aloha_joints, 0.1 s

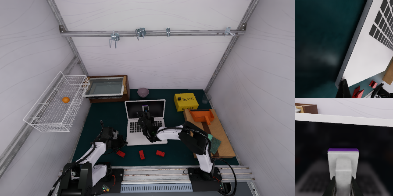R joints 58 118 69 28 55 16, 384 61 145, 98 4 -20, 5 -100 5, 20. L joints -1 63 19 -26 34 -38, 195 206 24, 29 -57 -77, 36 -68 64, 0. Camera -134 52 890, 66 0 -75, -1 -100 0
[-0.022, 1.102, 0.334, -0.448, 0.598, -0.662, 0.00, 1.014, 2.066, 1.205, 0.495, 0.952, 0.271, 0.21]

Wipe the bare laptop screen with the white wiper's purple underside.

[-0.035, 1.128, 0.297, -0.472, 0.544, -0.671, 0.00, 0.967, 1.958, 1.097, 0.595, 0.909, 0.239, 0.00]
